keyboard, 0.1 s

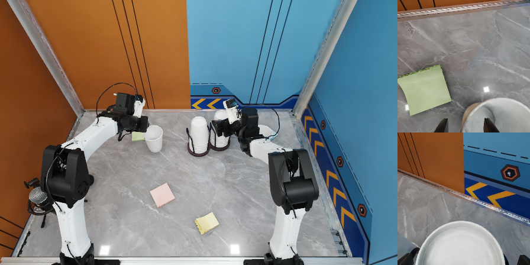R 102 716 673, -46 35 82, 87 2 49, 93. L -241 740 663, 20 77 60, 97 -9 -21, 31. Camera 878, 0 77 64, 100 0 0

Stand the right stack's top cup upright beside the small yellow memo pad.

R> f1 x37 L> d1 r7 s2 i2 e1 j1
